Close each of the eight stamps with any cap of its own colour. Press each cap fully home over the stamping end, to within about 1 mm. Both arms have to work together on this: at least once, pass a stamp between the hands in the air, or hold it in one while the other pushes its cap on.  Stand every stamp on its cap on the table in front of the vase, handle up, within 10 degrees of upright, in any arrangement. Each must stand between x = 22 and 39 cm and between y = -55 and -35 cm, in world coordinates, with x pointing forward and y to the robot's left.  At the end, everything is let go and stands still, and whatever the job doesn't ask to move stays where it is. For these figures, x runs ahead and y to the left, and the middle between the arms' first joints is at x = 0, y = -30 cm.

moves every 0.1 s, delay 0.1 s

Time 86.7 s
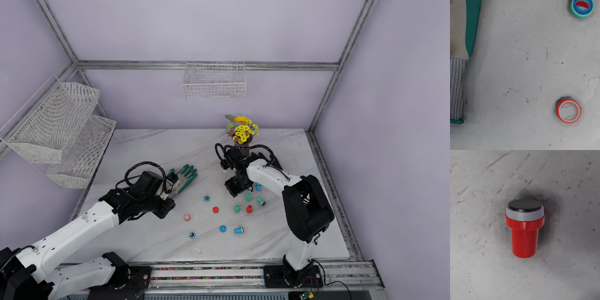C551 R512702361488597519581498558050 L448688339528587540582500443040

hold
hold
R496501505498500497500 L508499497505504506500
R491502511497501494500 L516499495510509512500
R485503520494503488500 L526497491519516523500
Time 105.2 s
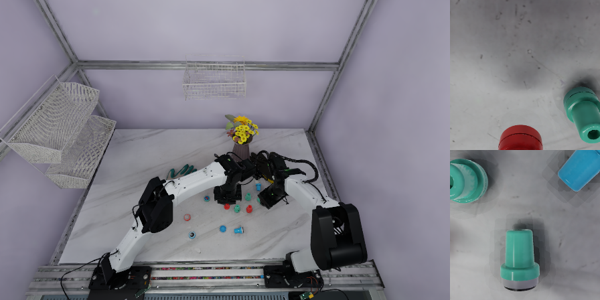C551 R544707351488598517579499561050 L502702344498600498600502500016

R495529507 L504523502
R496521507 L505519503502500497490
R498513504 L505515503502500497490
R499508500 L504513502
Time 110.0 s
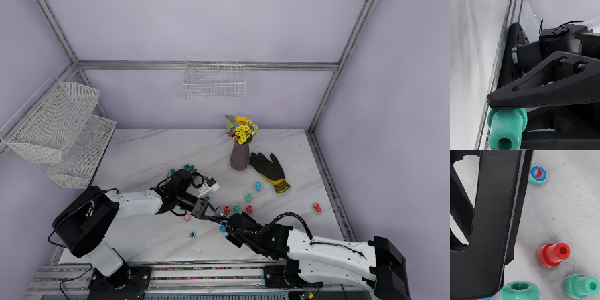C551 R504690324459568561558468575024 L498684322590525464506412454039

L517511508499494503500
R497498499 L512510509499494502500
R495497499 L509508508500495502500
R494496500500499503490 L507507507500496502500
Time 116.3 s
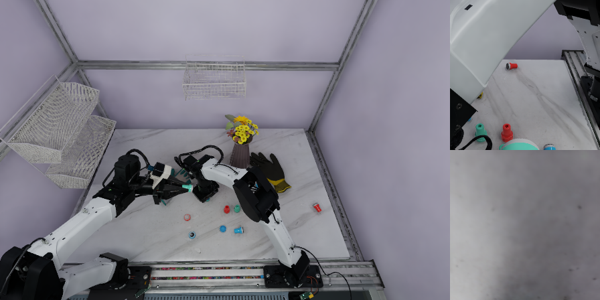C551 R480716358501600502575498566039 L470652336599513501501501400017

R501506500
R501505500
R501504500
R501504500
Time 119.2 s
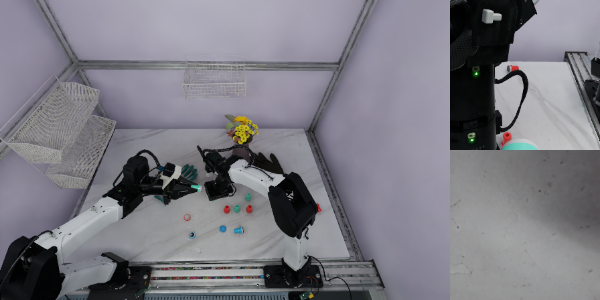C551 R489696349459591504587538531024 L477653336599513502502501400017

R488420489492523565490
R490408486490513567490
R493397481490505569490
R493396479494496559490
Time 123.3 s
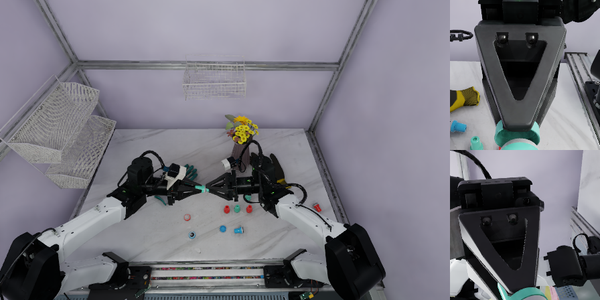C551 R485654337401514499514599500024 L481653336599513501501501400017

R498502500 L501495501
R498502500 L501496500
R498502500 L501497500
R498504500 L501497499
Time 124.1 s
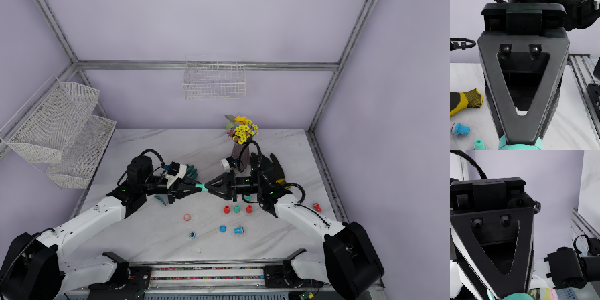C551 R485654337401513500513599500024 L481652337599514503503501400017

R497503498500499505490 L503498498500501494490
R497504496500499507490 L504500496501502492490
R497505496499499509490 L505503495501502490490
R497503495499498510490 L506501495502503489490
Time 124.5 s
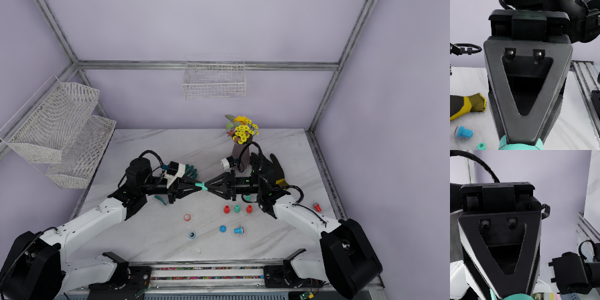C551 R484654338400508501508600500024 L481653337600509505505499400017

R496498495500498512490 L506498494503503487490
R496495494501498512490 L506496494503503487490
R496494492501497512490 L506496492503504488490
R496493490502497511490 L505496491503504489490
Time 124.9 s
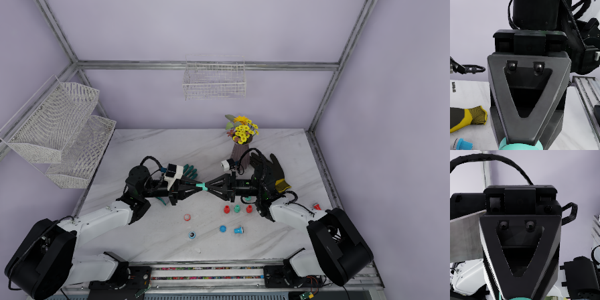C551 R484655339400498502498600499024 L481654338600498506506499400017

R496494490501497509490 L505497491502503491490
R496496490501498506490 L505499490502503493490
R497497490500498503490 L505500490500503497490
R497500492499498500490 L505503492499503500490
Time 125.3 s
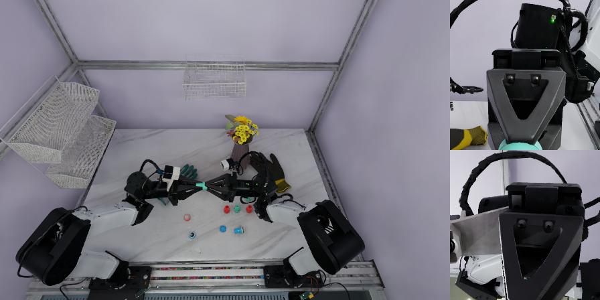C551 R484653338400490500490599502024 L481652338599489504504503400017

R499504493 L503506493498502502490
R501505493 L501506493497502502490
R501505493 L501506493497502502490
R501505493 L501506493497502502490
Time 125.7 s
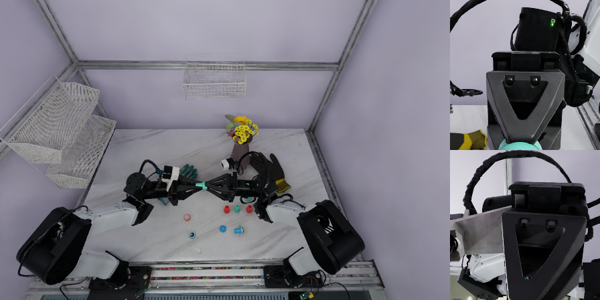C551 R484653338401490500490599502024 L481652338599489504504503400017

R501504493 L501506493498502502490
R501505493 L501506493498502502490
R501504494 L501506494498502502490
R500504496 L501506495498502502490
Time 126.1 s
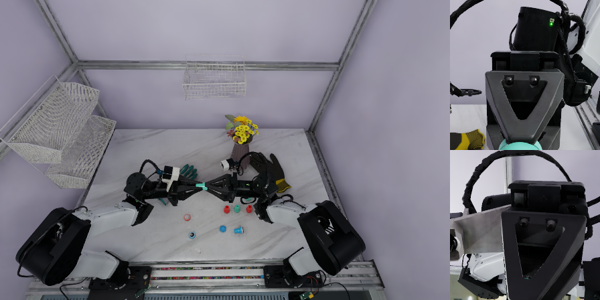C551 R484653337400490500490599501024 L481652337599490503503503400017

R500503497 L500505496
R500503499 L500504497
L500503498
L500502499
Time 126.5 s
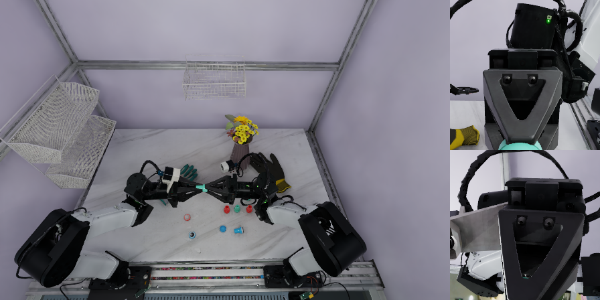C551 R484654336400491499491600500024 L481653336600491502502501400017

hold
hold
R500499501501501500517 L499501500
R501499501501501500517 L498501500
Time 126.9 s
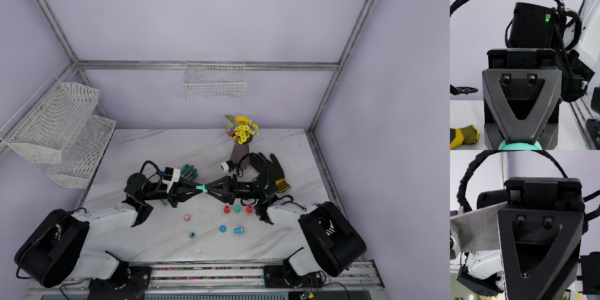C551 R484654336400491499491600499025 L481653336600491502502501400017

R501499501501501500514 L497500501
R502498502 L495500501
R512500502 L490499502
R521501502 L485498501
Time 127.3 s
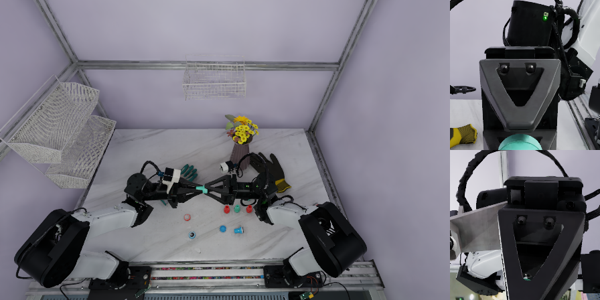C551 R484654336400492498492600499040 L481654335600491501501501400017

R535510510501508497510 L488505507496494503490
R544517516500513494510 L494514512492490507490
R544522521500518488506 L506525518485483514490
R539528523499520483500 L513536526479476519490
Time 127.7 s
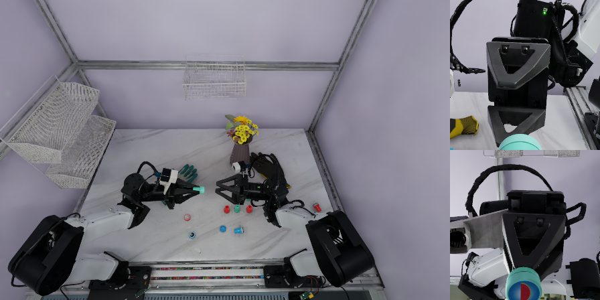C551 R497657341401496512496600501050 L479656336600497507507496400017

R533533524498520478500 L520542531472468526490
R531539528496522475500 L520544537469461531490
R532541532494522469500 L517545540466456535490
R535541533494521464500 L511548541465453537490
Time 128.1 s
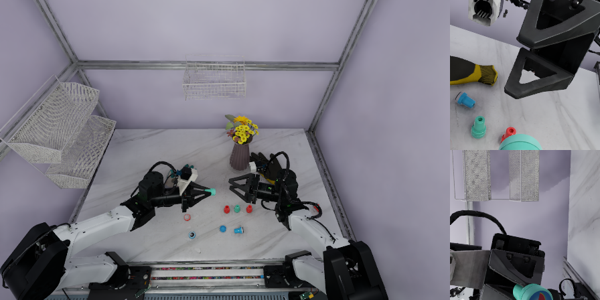C551 R507664348407516532516599500050 L490666340592527528534476409017

R541544534493518455500 L507554540463451538490
R546550533491515448500 L502559537462450539490
R550558532486507441500 L498558532463451539490
R555563528481501438500 L496553528464452538490
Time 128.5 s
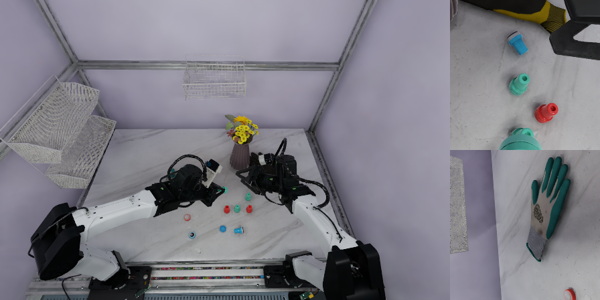C551 R517672361428553545556583491050 L500679349560569540574469441017

R559564524476491438500 L493550523467455536490
R562562519472484440500 L491549517469458535490
R559557512471479449500 L485545509474465531490
R555552505472478458500 L482540504479470527490
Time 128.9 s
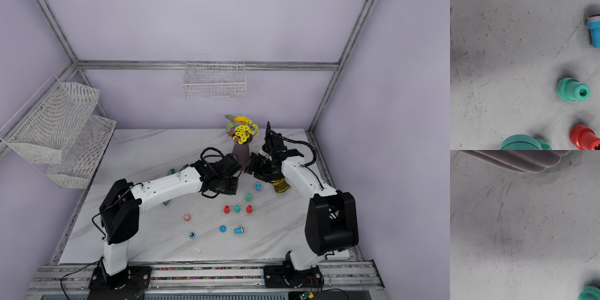C551 R530689375467591525592537486050 L507692358523592531596483479017

R543541495477483471500 L477532498485478521490
R531530492483488481500 L480524498490484516490
R520517490489493489500 L481516498494489511490
R513508493493496494500 L486509501497492507490
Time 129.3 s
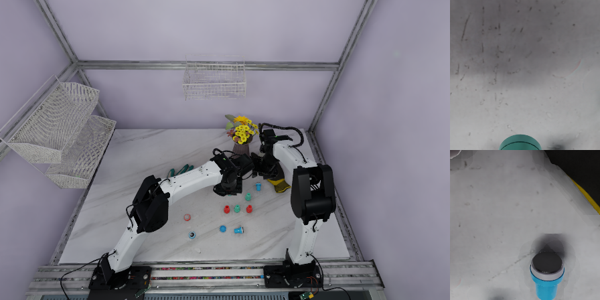C551 R539700376487599506599514496050 L505699357505598520600496495017

R510504496496498497500 L489506503499494505490
R508504498496500498500 L491505504500495504490
R507504498496500498500 L492505505500496504490
R506504498496501498500 L493505506501496504490
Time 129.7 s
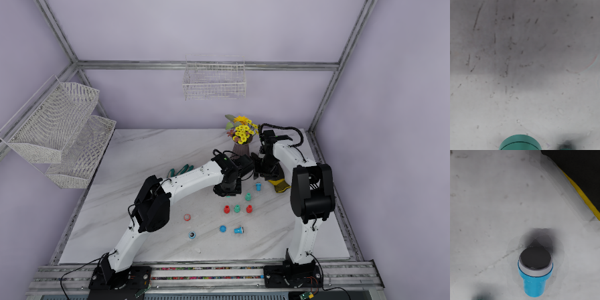C551 R540700375488599505599512498050 L504699356503598519600498497017

R505504498497501498500 L494505505501497503490
R503503498 L495504503500498503490
R502502499 L497503502
L498502501
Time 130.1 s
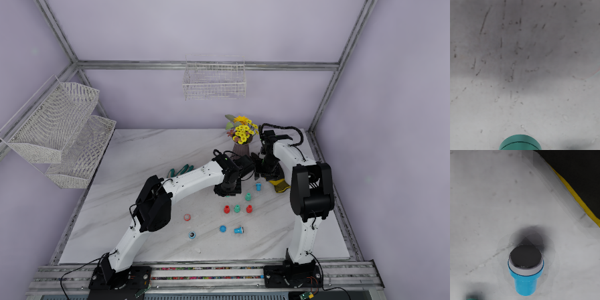C551 R541701375490599502599510497050 L503700357500598519600500499017

hold
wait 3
R498514502 L500506501
R497527504 L500514501
R496537504 L499522501
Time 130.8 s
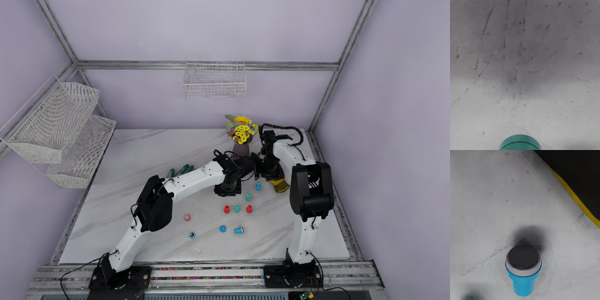C551 R541703375490599502599510497050 L502702357499598519600501499017

R496541502499501501500 L500526501
R495532501 L502523503
R495523502 L504520504
R495513502 L504517504
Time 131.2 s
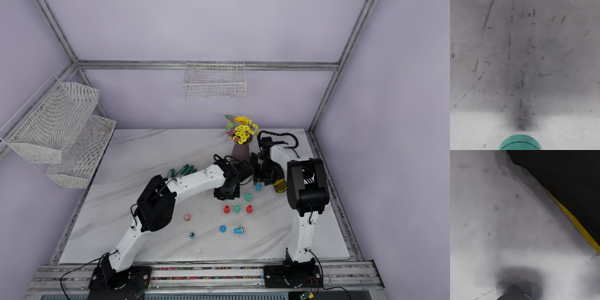C551 R541713376490600500599510497050 L502708356498598518600502499017

R496509501 L503515504
R497507498 L502513503
R498507496 L502512502
R498507495 L501512502
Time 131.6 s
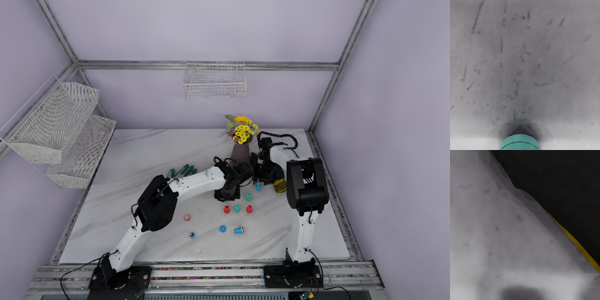C551 R541714377490599503599510497050 L502711356499598519600502499017

R498506495 L501511502
R498505496 L500510502
R498503498 L500509501
R498501499500500500460 L500505501500500500514
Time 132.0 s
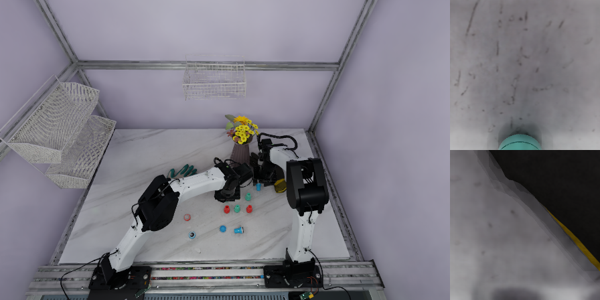C551 R541715376490599502599510495050 L502712357499598519600501499017

R498500499500500500460 L499501501500500500512
R498500499500500500469 L499500501500500500510
R499500499500500500477 L499498501
R499500500500500500477 L499486501
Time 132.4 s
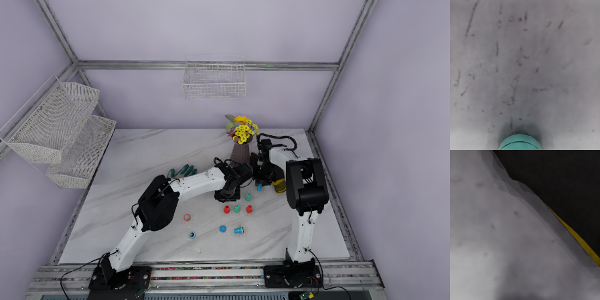C551 R541715376490599502599510495024 L502712357499598519600501499028

R499500499500499500477 L500473501
R501491499 L495460500508506498512
R502482499 L488454497515513497512
R492465490497504504490 L479453493525522496506
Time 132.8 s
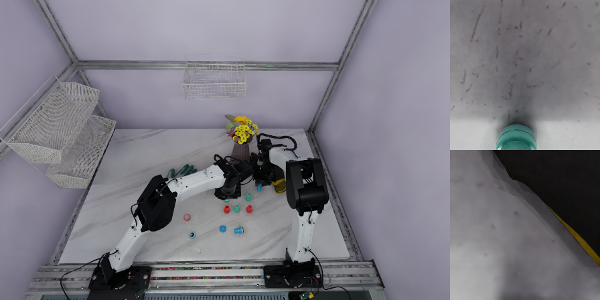C551 R541715375490599501599510495024 L499707356498598522600503497039

R481447482495508507490 L483446497534530491500
R460435473491517515490 L490445501542536488500
R443429466487525521490 L496447505546540486500
R431433463481532526490 L499448507549541485500
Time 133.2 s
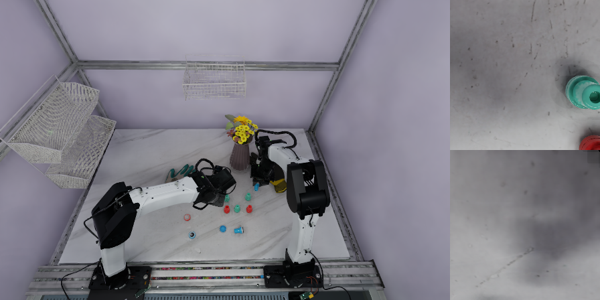C551 R532703369481598495597518483024 L487697350512588546594504467039

R426438463476536529490 L500447507550542485500
R421441471474538530490 L500440506552543484500
R418440479474538531490 L499433505554545483500
R423444492479533527490 L498430503551542484500
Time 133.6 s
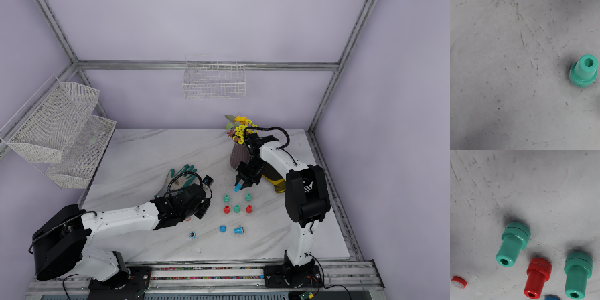C551 R509691359454587483579531447024 L478691348541564565575516436039

R430448502484528524490 L500428498547540485500
R447459510491521518490 L510434497538532487500
R461469512495515514490 L515444497529526490500
R477476511499509510490 L518459495520519492500
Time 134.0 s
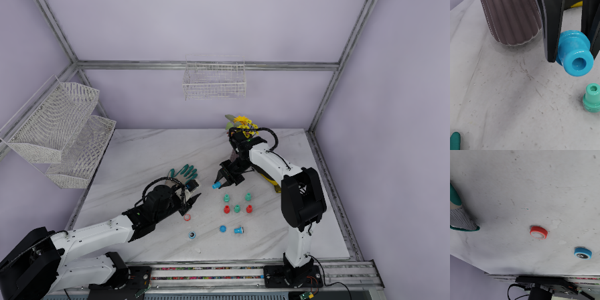C551 R491684357438576482560531426024 L474679350563538567559532426039

R487479510501505507490 L514470494514513494500
R493481508503503505490 L511476495511509494500
R494483507503501505490 L509478495509507494500
R495484505503500505490 L508479496508506494500
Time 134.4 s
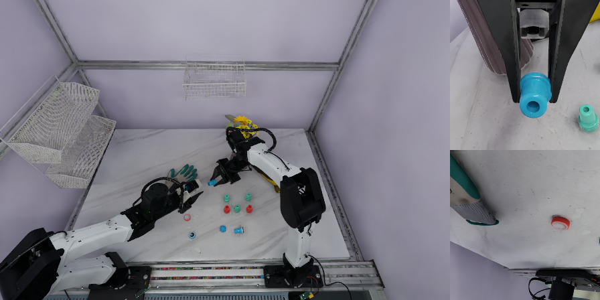C551 R489682358435575484555531423024 L476676350568534565554536424039

R495484505504500504490 L507481496507506494500
R497486504504500504490 L505483497506504495500
R498490503503500503490 L503487498505503496500
R499492501 L501491499504501497500
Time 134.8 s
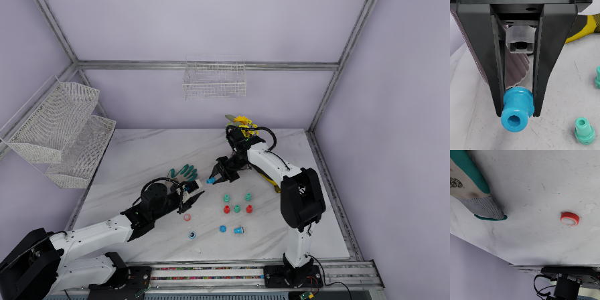C551 R488680360433573485555534423024 L478673349572529563552537423039

R500493500 L500495500
R501494500
R501495500
R501498500
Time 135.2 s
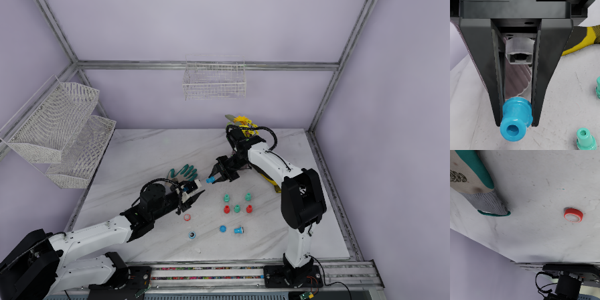C551 R488678359432572486554536424024 L478671349573526563552538424039

hold
R500502501
R500502500
R500502500
R500502500
R500502500
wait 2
R501502500
R501502500 L506501508498500502500
R501502500 L513501516496500503500
L519502521496500504500
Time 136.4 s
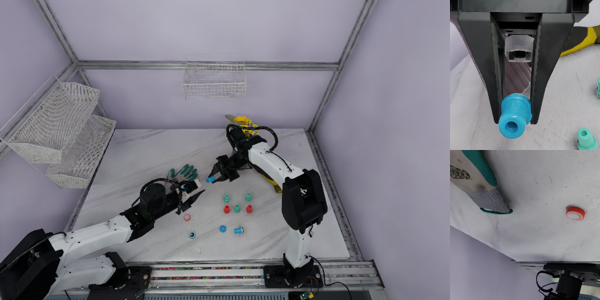C551 R488678359432572486554536424024 L479672350573527563552538423039

L520503521497500503500
L516505514
L513505510
L510500506
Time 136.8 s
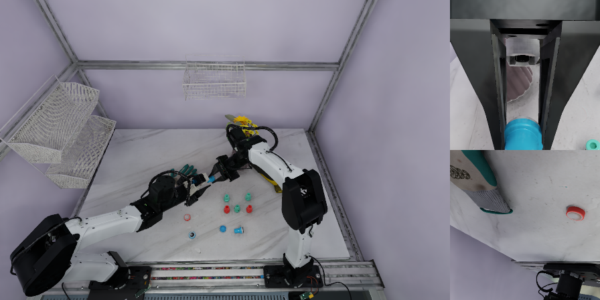C551 R488678359432572486554536424024 L483674355572532562551537422039

L508495505
L506493504
L506494504
L506494503
L506494503
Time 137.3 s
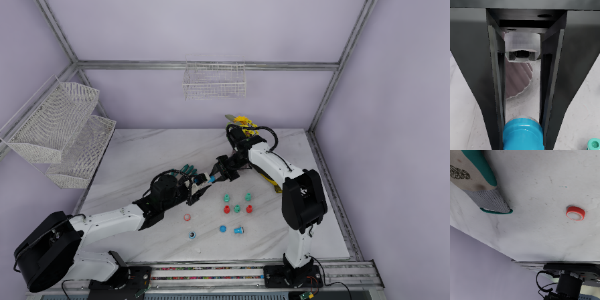C551 R488678359432572486554536424024 L484674356571532562551537422039

L505495503
L504497501
L502499500500501499460
L501499499500501500460
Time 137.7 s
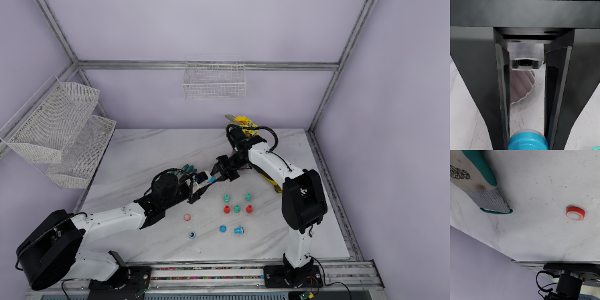C551 R487678360432572487554537424024 L485673356572531562551537422017

L500499501500500500483
R501502499 L500499501500499500484
R501502499 L500499501500500500484
R501502499 L500499501500500500484
R501502499499500499516
R500501499499500499516
R501501500499500499514
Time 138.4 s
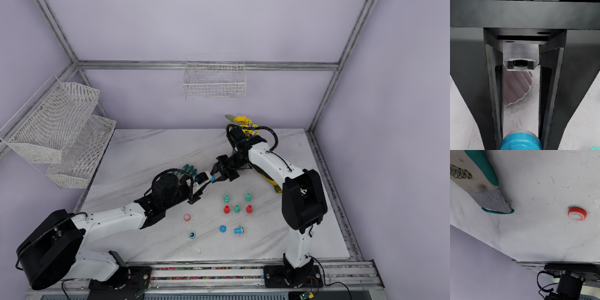C551 R488678359432572486554536424038 L485673357572531562551537422017

L499502499
R504496503 L494502495
R507492503 L490500491
R506492504 L470494486496503495490
